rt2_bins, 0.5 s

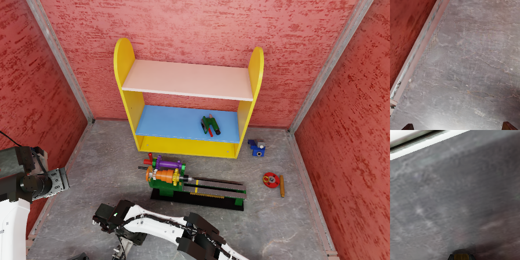R 138 173 14, -1 1 -100, 31 95 0, 12. L 227 418 256, 47 24 -85, 44 -90 0, 71. Camera -60 -33 882, 66 0 -75, 4 -100 3

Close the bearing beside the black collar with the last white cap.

0 130 128 129 128 126 128 255 128 128 128 128 128 128 62
